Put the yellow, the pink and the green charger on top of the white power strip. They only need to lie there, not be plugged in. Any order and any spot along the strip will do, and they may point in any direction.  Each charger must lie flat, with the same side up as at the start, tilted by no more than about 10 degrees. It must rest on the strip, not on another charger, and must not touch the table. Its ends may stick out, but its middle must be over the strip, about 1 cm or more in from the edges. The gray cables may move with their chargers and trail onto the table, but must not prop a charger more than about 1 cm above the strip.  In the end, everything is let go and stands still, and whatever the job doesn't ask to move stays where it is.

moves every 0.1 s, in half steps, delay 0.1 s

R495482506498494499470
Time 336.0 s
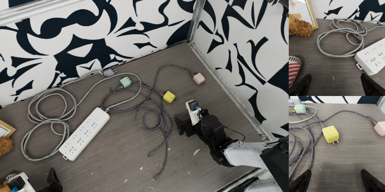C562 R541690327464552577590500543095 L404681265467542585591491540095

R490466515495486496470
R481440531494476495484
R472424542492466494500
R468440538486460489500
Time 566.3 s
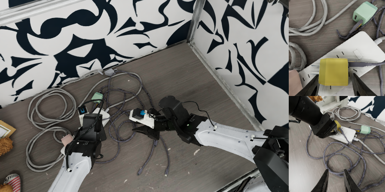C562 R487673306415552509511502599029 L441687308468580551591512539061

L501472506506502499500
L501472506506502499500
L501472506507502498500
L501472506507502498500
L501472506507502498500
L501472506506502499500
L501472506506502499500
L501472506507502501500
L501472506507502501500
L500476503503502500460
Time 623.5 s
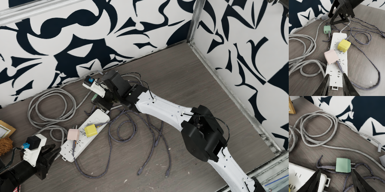C562 R445677340426561528536501593059 L421667286546553571585497447027

R515502527500514497500 L498488496
R514498524498512499500 L498486496
R514496524500510500500 L498486496
R514496521500510500500 L498486496
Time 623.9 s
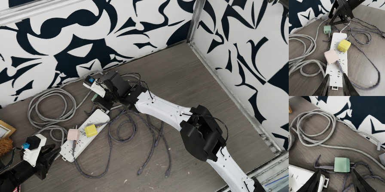C562 R446678341427562529538501593059 L421667286546553571585497448027

R514496521500510500500 L500488497
R514496521500510500500 L500488497
R514496521500510500500 L500488497
R514496521500510500500 L500490497
R514496521500508500500 L500490497
R512496520500508500500 L500490497
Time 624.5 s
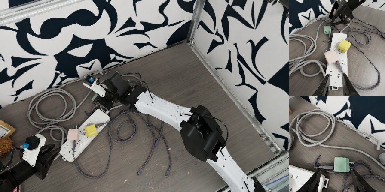C562 R446678341427562530539501592059 L421667286546553571585497448027

R510496516 L500490497
R507496511 L500490497
R505496507 L500490497
R505496507 L500492497
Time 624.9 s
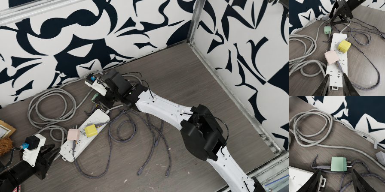C562 R447678343428562531540501592059 L421666286546552572585497448027

R505496507 L500496497
R505496507
R503496505
R503496505
